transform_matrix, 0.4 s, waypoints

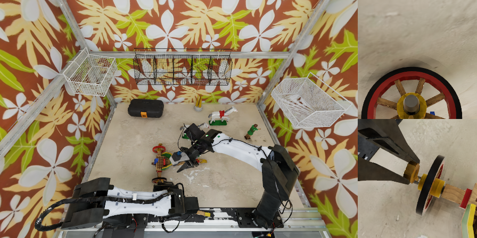R 191 69 132, -40 68 -61, 87 50 -1, 32. L 133 143 92, 66 27 -70, -7 95 30, 19. Camera -50 65 799, 63 0 -78, 0 -100 0
right matrix: -0.298 0.868 -0.398 0.191 0.538 0.497 0.681 0.069 0.789 -0.011 -0.614 0.132; gripper: 0.032
left matrix: -0.750 -0.071 0.658 0.133 0.150 0.950 0.274 0.143 -0.644 0.304 -0.702 0.092; gripper: 0.019

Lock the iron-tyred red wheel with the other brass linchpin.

right matrix: -0.301 0.865 -0.401 0.191 0.541 0.501 0.676 0.069 0.786 -0.014 -0.618 0.132
left matrix: -0.750 -0.071 0.658 0.135 0.150 0.950 0.274 0.145 -0.644 0.304 -0.702 0.084; gripper: 0.000
